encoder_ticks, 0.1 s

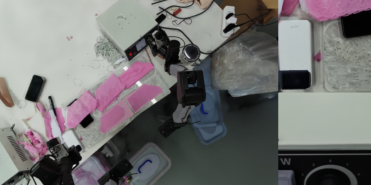R joints -35 115 53 43 -35 -11, 465 -433 94, 96 3 -27, 3 -100 -2, 35. L joints 7 67 67 -66 7 14, 263 247 195, 41 -5 -91, -14 -99 0, 22. Camera 193 -113 937, 9 -8 -99, -65 -76 0
1650,3352,2648,2532,1646,1919,35,2125,2814,2812,1302,2123,2202,22

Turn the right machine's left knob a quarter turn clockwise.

1660,3366,2664,2538,1673,1925,36,2125,2814,2812,1302,2123,2202,24
